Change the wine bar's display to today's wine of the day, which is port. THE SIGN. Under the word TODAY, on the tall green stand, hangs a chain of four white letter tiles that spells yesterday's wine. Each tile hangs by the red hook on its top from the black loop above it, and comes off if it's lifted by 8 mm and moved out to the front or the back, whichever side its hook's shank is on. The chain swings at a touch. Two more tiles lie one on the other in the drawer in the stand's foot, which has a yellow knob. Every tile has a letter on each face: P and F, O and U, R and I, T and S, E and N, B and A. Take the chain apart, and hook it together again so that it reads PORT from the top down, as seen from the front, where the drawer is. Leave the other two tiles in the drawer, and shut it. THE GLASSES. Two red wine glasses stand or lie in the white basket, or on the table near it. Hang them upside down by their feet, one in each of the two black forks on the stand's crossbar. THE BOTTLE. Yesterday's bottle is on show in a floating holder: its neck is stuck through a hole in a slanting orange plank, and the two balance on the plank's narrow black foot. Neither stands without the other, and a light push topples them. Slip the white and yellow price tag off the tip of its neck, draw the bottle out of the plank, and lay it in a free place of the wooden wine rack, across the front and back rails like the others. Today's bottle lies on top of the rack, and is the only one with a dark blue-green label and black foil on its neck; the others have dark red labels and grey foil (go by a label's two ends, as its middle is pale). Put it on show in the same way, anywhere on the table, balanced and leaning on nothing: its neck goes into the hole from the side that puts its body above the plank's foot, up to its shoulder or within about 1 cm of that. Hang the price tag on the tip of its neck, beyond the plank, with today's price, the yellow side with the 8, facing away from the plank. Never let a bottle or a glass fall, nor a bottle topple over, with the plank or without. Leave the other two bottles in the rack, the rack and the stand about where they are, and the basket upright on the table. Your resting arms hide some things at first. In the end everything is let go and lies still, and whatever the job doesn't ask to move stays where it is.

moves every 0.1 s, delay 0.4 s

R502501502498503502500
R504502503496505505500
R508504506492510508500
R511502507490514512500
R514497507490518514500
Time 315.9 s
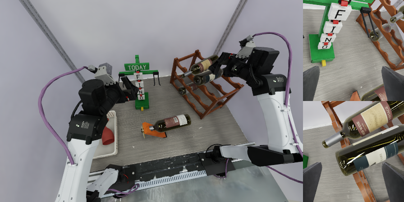C557 R588602369483535592597520510088 L476603333527529592591462485088

R516498505490520515500
R516501504489521515500
R516503504488522516500
R516505504488523516500
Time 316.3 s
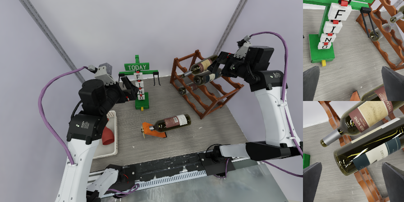C557 R589606372487544589596528500088 L476603333527529592591462485088

R516506503487523516500
R516508501487523515500
R516508501488523515500
R515511500488523515500
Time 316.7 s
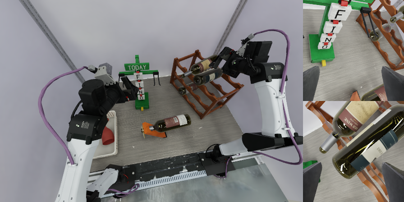C557 R592607375496554584590540479088 L476603333527529592591462485088

R515512499488524515500
R514513500488524515500
R514513500488524515500
R513516499488524514500
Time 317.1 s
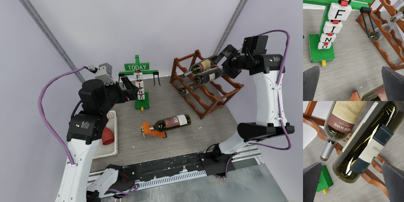C557 R596611378503564577577547458088 L476603333527529592591462485088

R512518499488523514500
R510520499489521512500
R508519500491519510500
R507512499494514506500
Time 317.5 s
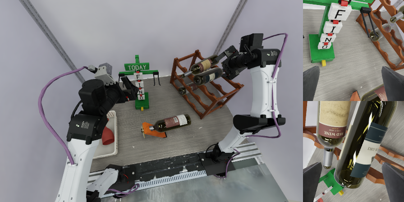C557 R598615380507574567560551438088 L476603333527529592591462485088

R505510501497510503500
R504509502499507501500
R503511504500505500500
R502505504502504499500
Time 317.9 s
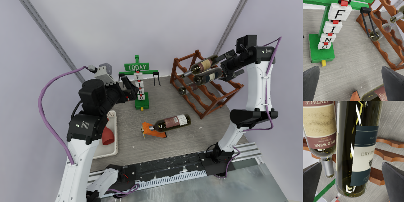C557 R599622381509581558543549424088 L476603333527529592591462485088

R503492503506503498500
R504485502508503498500
R504485501508503498500
R503489501506503498500
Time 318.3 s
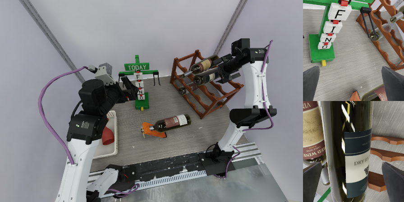C557 R599630383509586550540543419088 L476603333527529592591462485088

R502491501506503498500
R502490501505502498500
R502489499505502498500
R502485498505502498500
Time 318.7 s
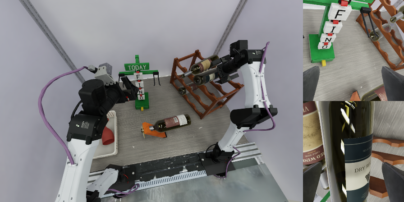C557 R599631384510585552539545420088 L476603333527529592591462485088

R502486498505502498500
R502486497505502498500
R502486497505502498500
R501487497504501498500
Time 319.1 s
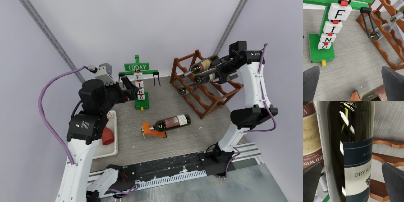C557 R600632385510584553539546420088 L476603333527529592591462485088

R500490497503501499500
R499496499
hold
hold
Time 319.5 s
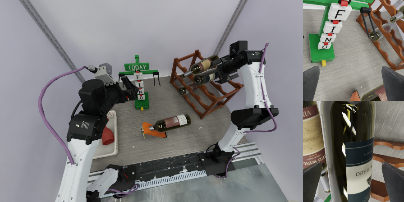C557 R600629384512583555538548421088 L476603333527529592591462485088

hold
hold
R495508505
R490514509500499500500
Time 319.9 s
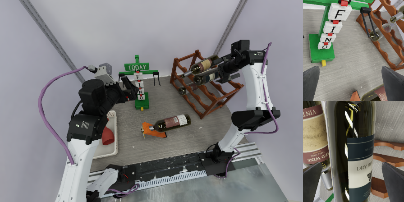C557 R600628384512582556538548421088 L476603333527529592591462485088

R491515509
R492515509
R497511509
R499512509
R498511507
R498506506
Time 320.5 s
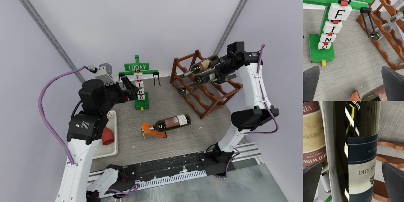C557 R597632386511582555539548421088 L476603333527529592591462485088

R498505505
R499505504
R499507504
R499507503
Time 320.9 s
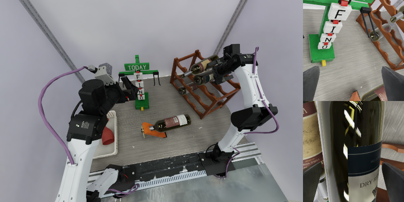C557 R596637388512583555539547421088 L476603333527529592591462485088

R499503502
R500502501
hold
hold
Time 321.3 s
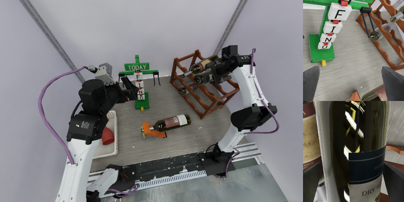C557 R596639390512582556539548421088 L476603333527529592591462485088

hold
R501501498
R500501498
hold
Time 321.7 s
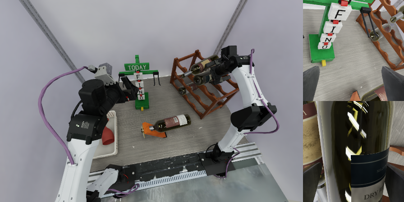C557 R596639390512582557539549422088 L476603333527529592591462485088

hold
R500499499500500500469
R500500500500500500469
R500501500500500500477
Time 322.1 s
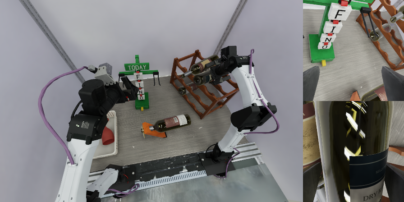C557 R596639390512582556539548421088 L476603333527529592591462485088

R499500501500499500485
R499500501500499500485
R499500501500499500485
hold
